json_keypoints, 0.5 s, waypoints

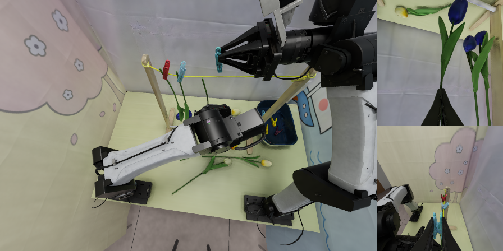R 310 -24 507, -8 99 -12, 100 8 -4, 15. L 300 -10 298, 80 15 -57, -24 97 -7, 3. Camera 58 9 730, 36 9 -93, 12 -99 -5
{"right": {"points": [319.3, -143.0, 521.2, 291.9, -25.6, 507.3, 327.2, -22.9, 505.9]}, "left": {"points": [203.9, -28.4, 366.7, 297.7, 1.1, 296.9, 303.2, -21.5, 298.6]}}

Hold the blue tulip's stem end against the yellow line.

{"right": {"points": [331.7, -110.2, 513.6, 309.2, 7.3, 499.7, 329.1, 9.4, 499.5]}, "left": {"points": [211.1, -24.7, 367.4, 304.6, 1.9, 296.4, 309.2, -17.6, 297.9]}}
